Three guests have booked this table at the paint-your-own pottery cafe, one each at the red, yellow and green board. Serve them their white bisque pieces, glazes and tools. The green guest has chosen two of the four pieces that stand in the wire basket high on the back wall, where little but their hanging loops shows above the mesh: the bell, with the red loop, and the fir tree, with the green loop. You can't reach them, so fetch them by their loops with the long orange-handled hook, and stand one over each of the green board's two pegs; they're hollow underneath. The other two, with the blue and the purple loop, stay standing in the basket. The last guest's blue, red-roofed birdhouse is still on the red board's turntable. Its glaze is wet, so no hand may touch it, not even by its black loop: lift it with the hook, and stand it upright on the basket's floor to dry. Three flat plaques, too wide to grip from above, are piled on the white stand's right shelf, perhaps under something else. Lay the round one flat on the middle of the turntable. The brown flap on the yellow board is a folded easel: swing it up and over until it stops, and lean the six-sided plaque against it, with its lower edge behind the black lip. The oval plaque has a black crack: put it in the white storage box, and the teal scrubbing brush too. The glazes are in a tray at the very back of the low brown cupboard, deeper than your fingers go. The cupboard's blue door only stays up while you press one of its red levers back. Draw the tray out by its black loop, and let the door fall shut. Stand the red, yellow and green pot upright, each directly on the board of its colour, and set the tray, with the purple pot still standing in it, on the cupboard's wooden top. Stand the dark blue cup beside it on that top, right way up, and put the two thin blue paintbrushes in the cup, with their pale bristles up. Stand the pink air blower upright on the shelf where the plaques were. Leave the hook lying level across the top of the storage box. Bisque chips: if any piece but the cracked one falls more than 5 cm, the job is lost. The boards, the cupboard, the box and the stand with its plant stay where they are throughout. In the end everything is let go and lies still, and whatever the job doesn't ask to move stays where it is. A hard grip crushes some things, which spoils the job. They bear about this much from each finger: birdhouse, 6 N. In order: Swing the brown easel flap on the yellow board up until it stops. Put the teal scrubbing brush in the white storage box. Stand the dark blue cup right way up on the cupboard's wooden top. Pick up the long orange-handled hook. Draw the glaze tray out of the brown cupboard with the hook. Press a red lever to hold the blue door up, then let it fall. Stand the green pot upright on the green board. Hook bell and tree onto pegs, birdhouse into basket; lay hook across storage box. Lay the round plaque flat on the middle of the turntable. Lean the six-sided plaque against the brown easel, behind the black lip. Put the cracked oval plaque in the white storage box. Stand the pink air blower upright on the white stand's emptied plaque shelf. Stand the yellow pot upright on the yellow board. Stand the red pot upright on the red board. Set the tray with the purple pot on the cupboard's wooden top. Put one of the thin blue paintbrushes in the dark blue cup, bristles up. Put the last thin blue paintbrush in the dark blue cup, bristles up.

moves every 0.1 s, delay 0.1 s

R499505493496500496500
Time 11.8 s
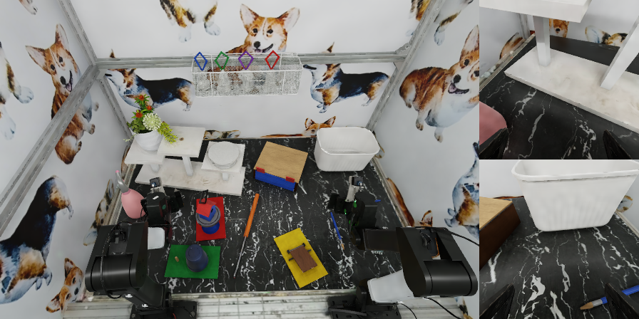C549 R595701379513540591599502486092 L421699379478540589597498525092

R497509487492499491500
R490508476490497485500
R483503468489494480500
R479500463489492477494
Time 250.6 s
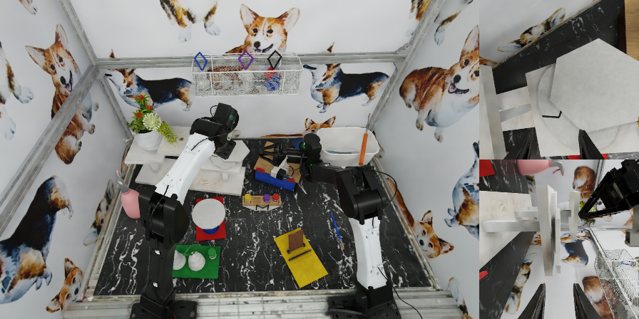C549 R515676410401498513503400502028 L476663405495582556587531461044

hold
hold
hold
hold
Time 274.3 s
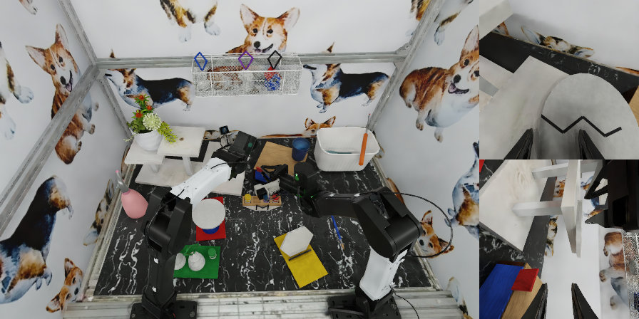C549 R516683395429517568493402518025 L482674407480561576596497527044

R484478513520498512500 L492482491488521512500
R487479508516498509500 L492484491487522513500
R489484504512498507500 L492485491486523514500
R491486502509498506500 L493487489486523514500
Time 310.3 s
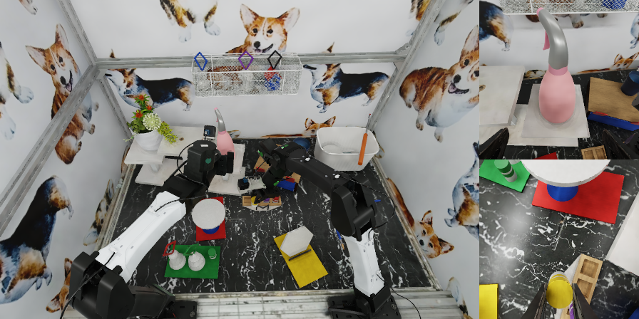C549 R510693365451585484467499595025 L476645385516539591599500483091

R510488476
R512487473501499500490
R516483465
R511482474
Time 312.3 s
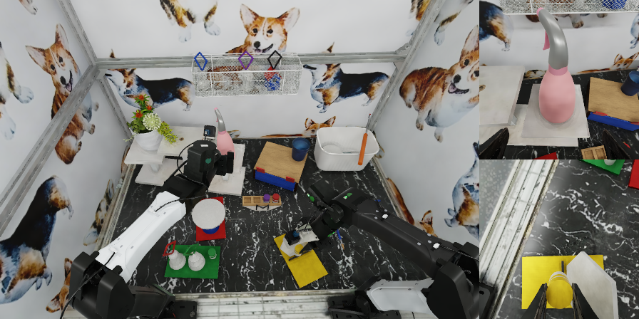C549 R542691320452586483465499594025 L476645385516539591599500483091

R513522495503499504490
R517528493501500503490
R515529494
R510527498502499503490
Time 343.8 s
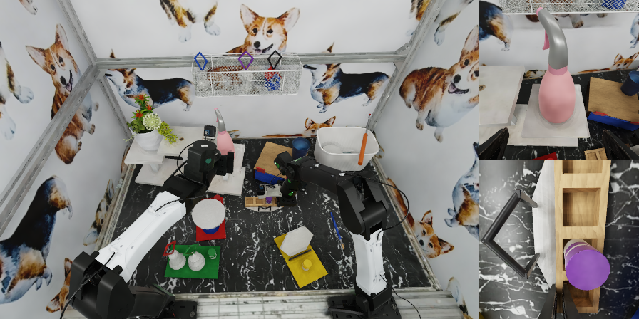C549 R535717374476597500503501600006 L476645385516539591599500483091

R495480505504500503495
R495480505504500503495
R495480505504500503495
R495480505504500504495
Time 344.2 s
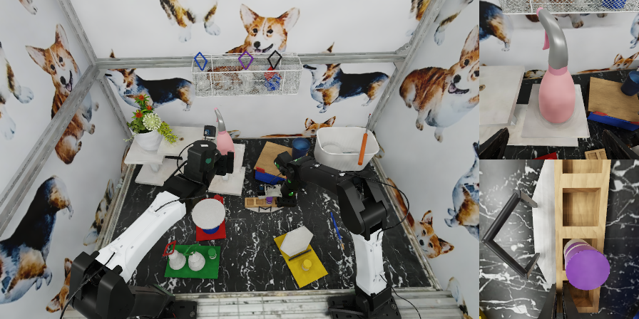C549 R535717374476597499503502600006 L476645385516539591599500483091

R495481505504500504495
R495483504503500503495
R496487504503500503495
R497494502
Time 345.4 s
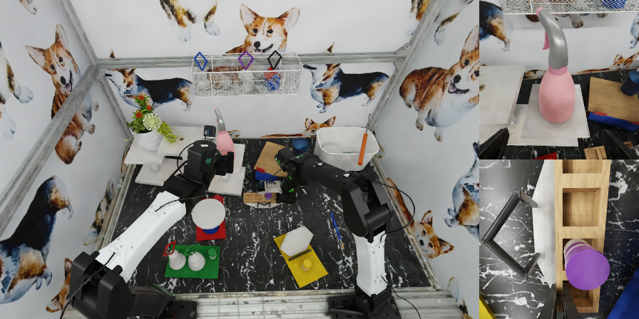C549 R533712375473596503503498600006 L476645385516539591599500483091

R501502499
hold
hold
hold
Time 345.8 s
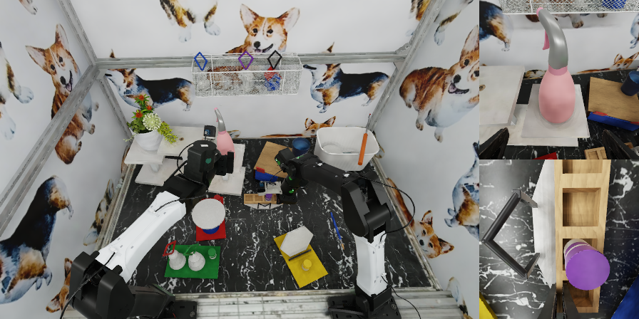C549 R534712375474596502503499600006 L476645385516539591599500483091

R504493498498504498495
R508486494495508497495
R512465496495515497495
R514444500497521497495
R516428511500525498495
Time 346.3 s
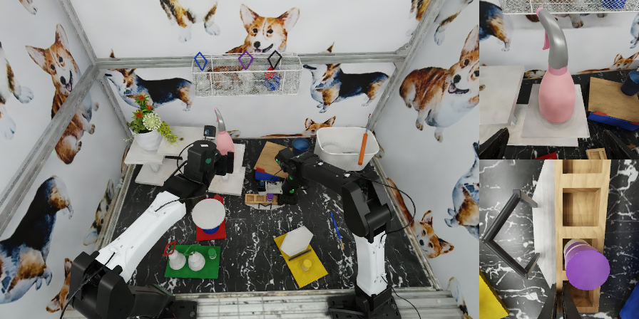C549 R535709373475597499511504599006 L476645385516539591599500483091

R519424516502527498495
R525443524501527497495
R529464527498526496495
R526482525497521496495
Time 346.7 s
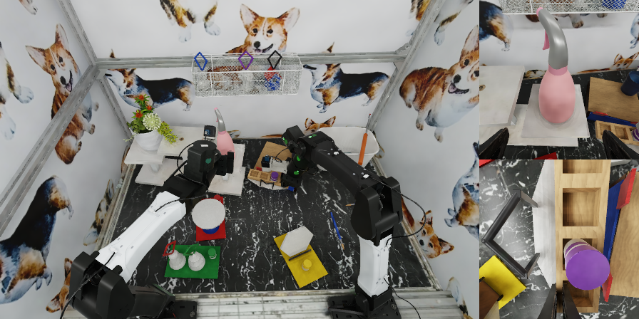C549 R538684380474596511537499593006 L476645385516539591599500483091

R525499531496520495495
R523512535496520495495
R522515538497520496495
R520518542499520497495
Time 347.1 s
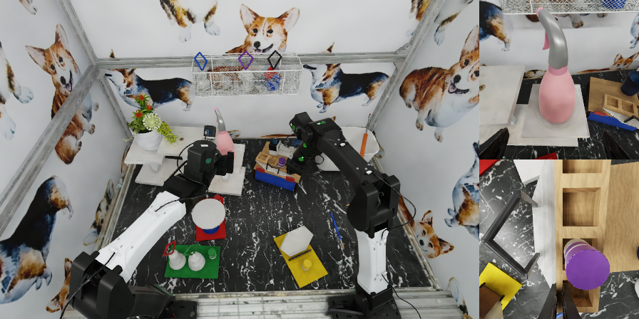C549 R543682390476596515554500584006 L476645385516539591599500483091

R517520544502520498495
R514522544503518498495
R510530537501517497495
R507533532501515497495
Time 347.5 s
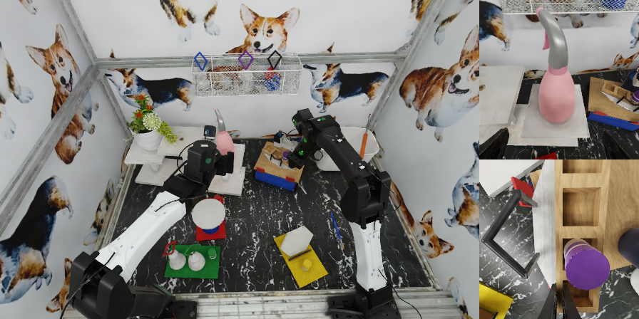C549 R546686400479596519567500574006 L476645385516539591599500483091

R505531525501512497495
R504528520501509497495
R504528516501506497495
R504528512501504496495
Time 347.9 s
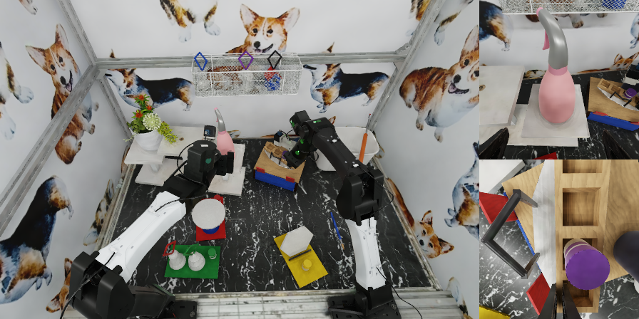C549 R545691404480596521573500568006 L476645385516539591599500483091

R506529510500503496495
R506525509501502496495
R505520510502502497495
R506518508502502497495
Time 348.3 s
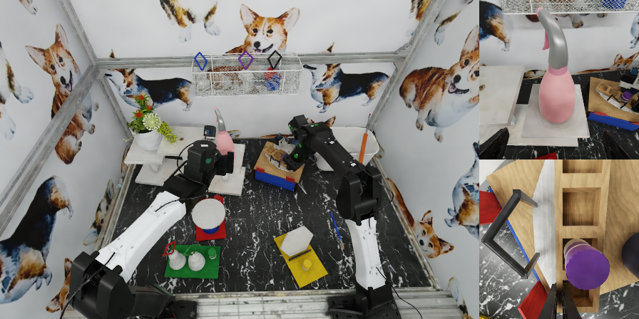C549 R546697404482596519575501567006 L476645385516539591599500483091

R506515508501502497495
R506511508502501497495
R505506509502501497495
R506507508502501497495
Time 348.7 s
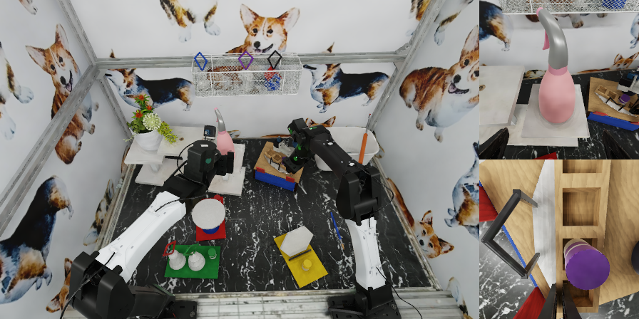C549 R546699404482597518575501566006 L476645385516539591599500483091

R506506507502501497495
R506507507502501497495
R504506507502501497517
R503504505501500497517
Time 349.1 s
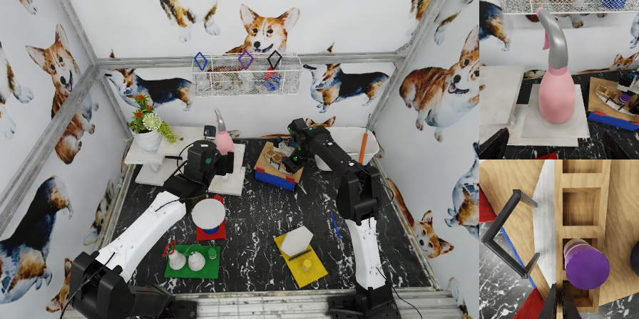C549 R546700404482596519575501566007 L476645385516539591599500483091

R502504503501500498514
R502504502
R502504501
R502505500
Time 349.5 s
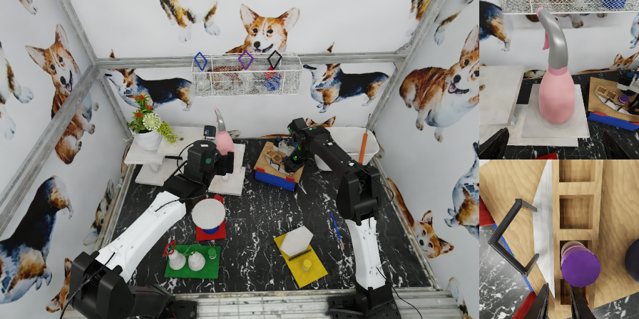C549 R546699405482596521575499566022 L476645385516539591599500483091

R502505500
R502505499
R502505499
R502505499
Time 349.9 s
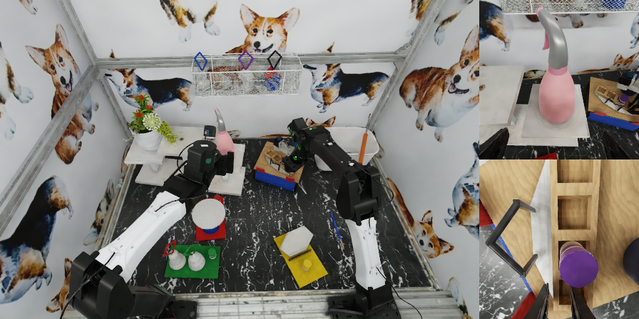C549 R546699406483596522575498566022 L476645385516539591599500483091

R501504499
R500504499
R500504499
R500504499
R500503499
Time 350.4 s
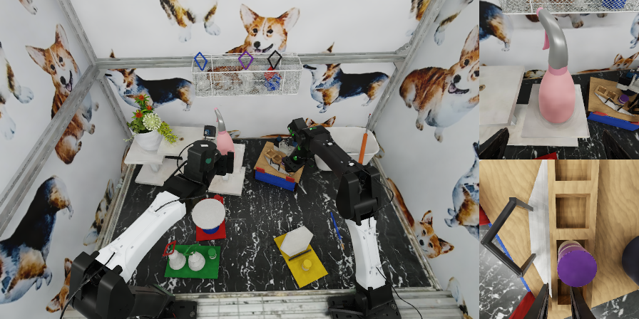C549 R547700406484596521575498566022 L476645385516539591599500483091

hold
hold
hold
hold
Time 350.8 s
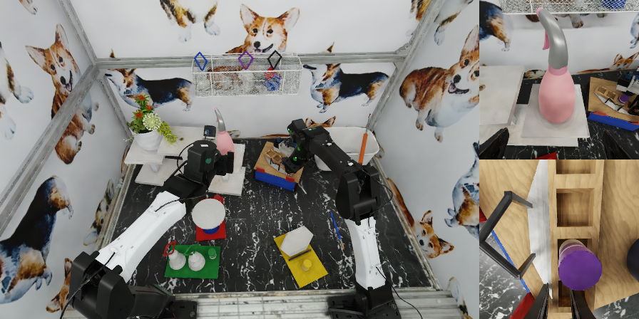C549 R547701405484597520575498566022 L476645385516539591599500483091

hold
hold
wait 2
R500498498499500500500
R501495496498500499500
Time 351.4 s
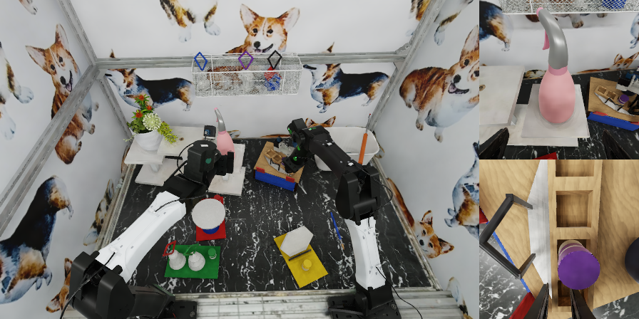C549 R547700405484597521575498566022 L476645385516539591599500483091

R501492496
R501491496
R501491496
R501492497
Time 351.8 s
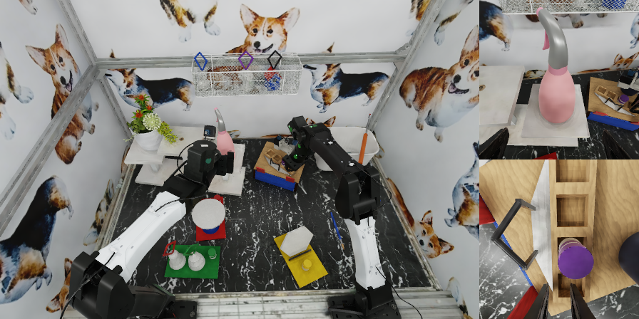C549 R547697405484597520575498566022 L476645385516539591599500483091

R500487502501501500500
R500483506504503501500
R508477499507508503500
R516471493509513504500
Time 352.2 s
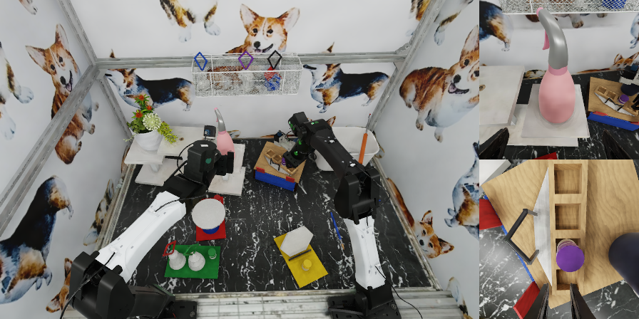C549 R546694407484596523576497565022 L476645385516539591599500483091

R524469480509515505500
R526461478513515505500
R527464479514515505500
R527475478512514505500
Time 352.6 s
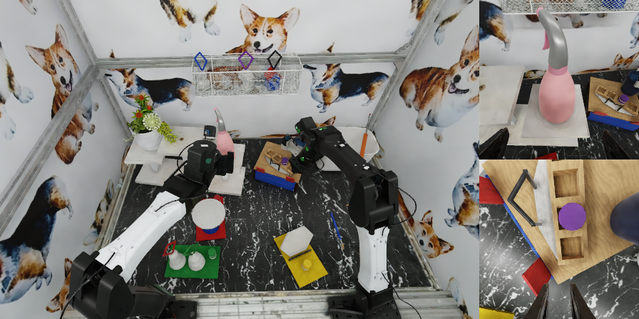C549 R552690397485596526582497557022 L476645385516539591599500483091

R525485476510513504500
R526492472508513504500
R520490481508510503500
R520490481509510503505
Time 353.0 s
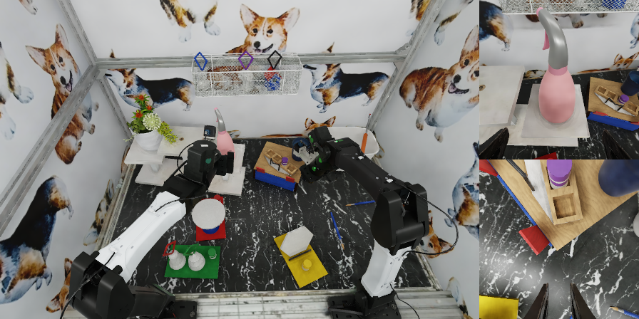C549 R559689386486594531587497549022 L476645385516539591599500483091

R521492479509511503505
R525497470508512503500
R521494478507510503500
R520495480508510503500
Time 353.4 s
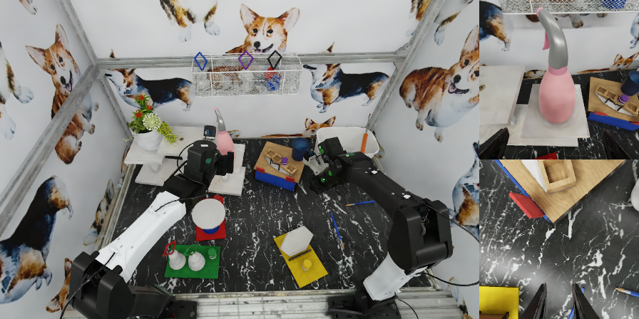C549 R565690376488593534591497542026 L476645385516539591599500483091

R521498478508510503500
R524503468507511502500
R520499476507509502500
R518499478508509502500
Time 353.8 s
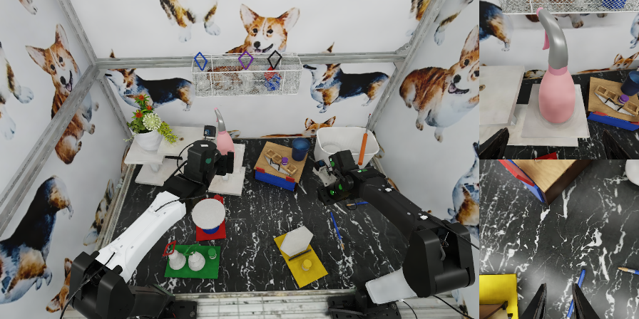C549 R571692366489592537594497535026 L476645385516539591599500483091

R520503477508510503500
R523508469507511503500
R519504477507510502500
R517505479508510502500
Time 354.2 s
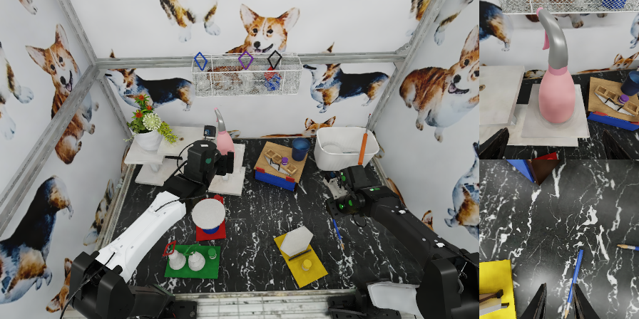C549 R577695356491591541596497527026 L476645385516539591599500483091

R518509477508510502500
R519512474507511502500
R518512476508511503500
R515512481508510503500
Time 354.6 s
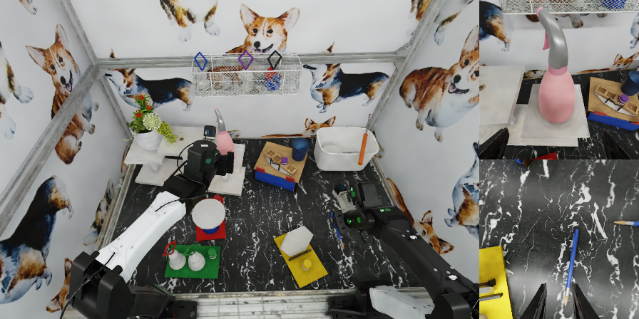C549 R581698347493589546598498520026 L476645385516539591599500483091

R513510487507509502500
R510510491507508502500
R508509494507507502500
R508510494506507502500
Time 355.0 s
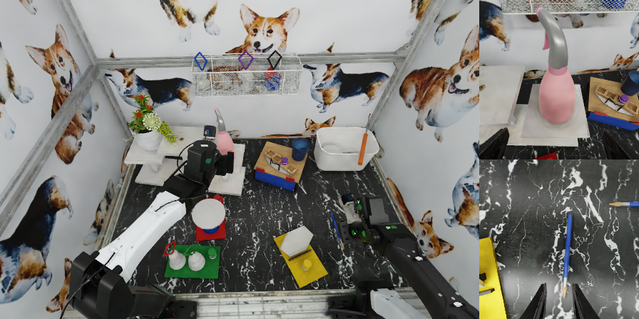C549 R585703341495587550599498513026 L476645385516539591599500483091

R507508497506506502500
R505507499506505501500
R504507500506505501500
R504505500505504501500
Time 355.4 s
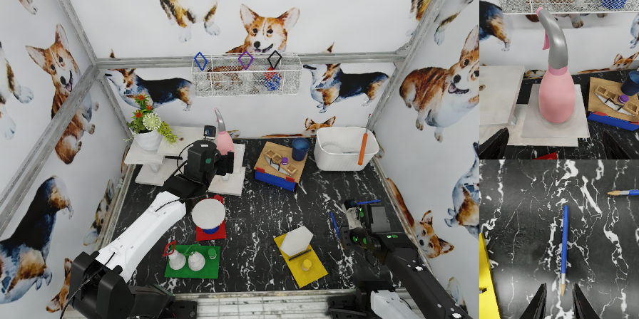C549 R586705339496586551599499510026 L476645385516539591599500483091

R504505500504504501500
R503505500504504501500
R503505499504504501500
R503503500504503501500
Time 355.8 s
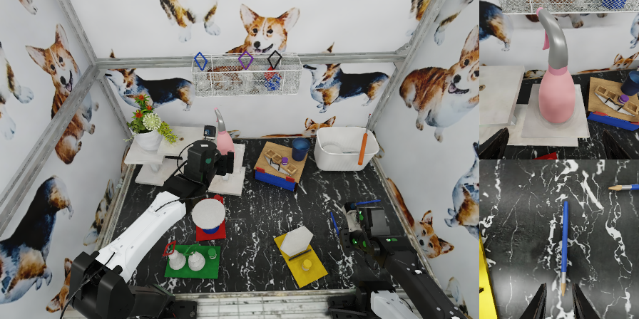C549 R586707338496586551600499509026 L476645385516539591599500483091

R503501502504503501500
R503501503504503501500
R503501503503503500500
R503501502503503500500
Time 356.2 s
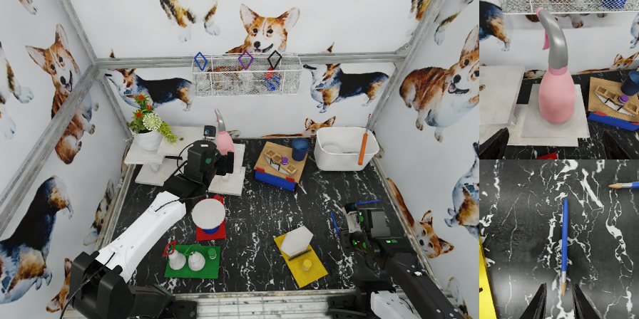C549 R586708338496585552600500508026 L476645385516539591599500483091

R503500502503502500500
R502499502503502500500
R501499502
hold
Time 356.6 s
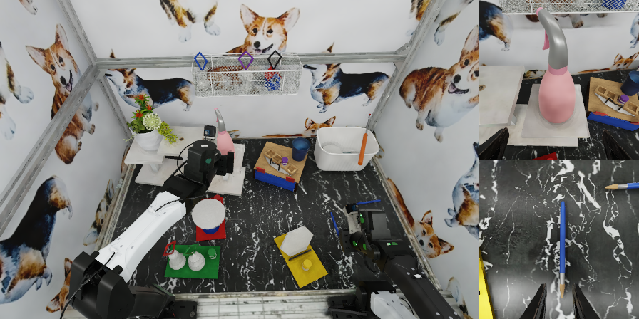C549 R587708338497584554600500506026 L476645385516539591599500483091

hold
hold
hold
R500504501
R500507504
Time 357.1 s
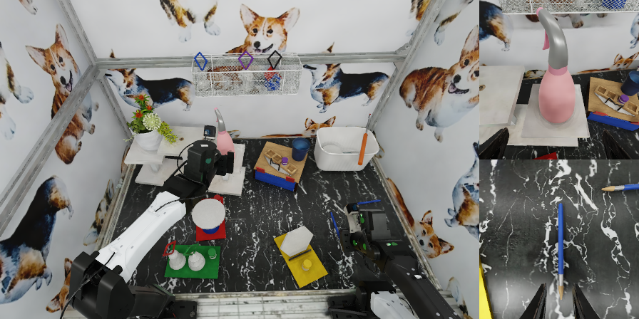C549 R587708339498584555600500505026 L476645385516539591599500483091

R500510504
R500511504501500500500
R500511503
R500510504
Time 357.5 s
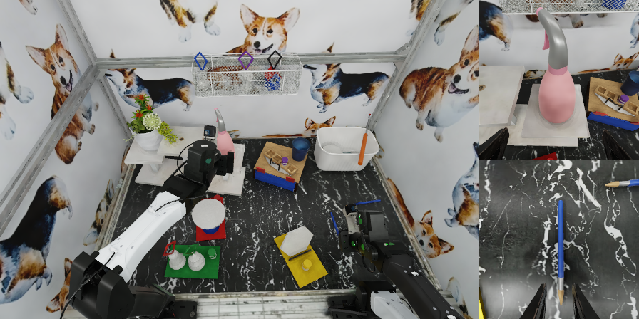C549 R587711339498584554600500505026 L476645385516539591599500483091

R501508506
R501508506
R500508505
R500509504
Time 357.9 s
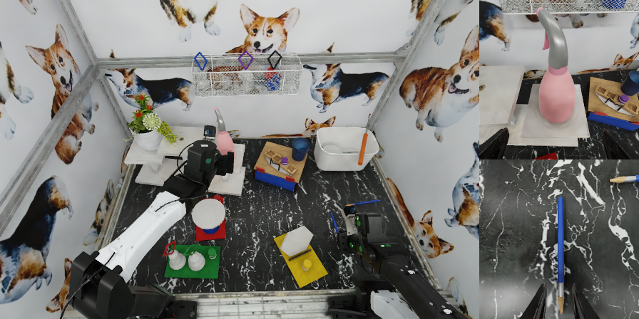C549 R587715339498584555600500505026 L476645385516539591599500483091

R500508504
R500507504
R500507504
R501507504
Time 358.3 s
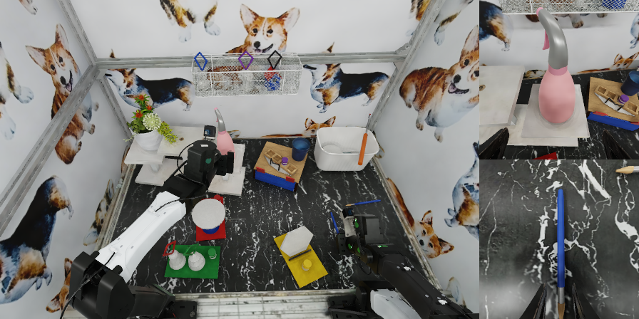C549 R587718340498584554600500505026 L476645385516539591599500483091

R501507502
R500506501
R500503501
R500503499
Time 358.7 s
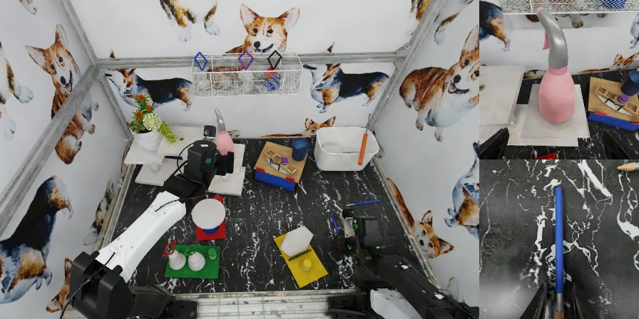C549 R587720340498583556600500505026 L476645385516539591599500483091

R500504498
R500504497
R500503497
R500504497
